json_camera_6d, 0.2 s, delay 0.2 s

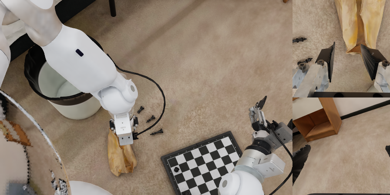R 385 29 913, 53 -67 52, 75 65 8, 101. L -73 130 1117, 0 45 89, -99 13 -7, 38. Camera 1142, 0 -45 -89
{"right": {"position": [0.385, 0.029, 0.913], "rotation": [0.393, -0.349, -0.851, 0.754, 0.652, 0.080], "gripper": 0.101}, "left": {"position": [-0.073, 0.130, 1.117], "rotation": [0.151, 0.882, -0.446, -0.988, 0.134, -0.070], "gripper": 0.038}}

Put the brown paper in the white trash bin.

{"right": {"position": [0.385, 0.029, 0.913], "rotation": [0.393, -0.349, -0.851, 0.754, 0.652, 0.080], "gripper": 0.101}, "left": {"position": [-0.076, 0.139, 1.124], "rotation": [0.196, 0.876, -0.441, -0.981, 0.173, -0.092], "gripper": 0.039}}
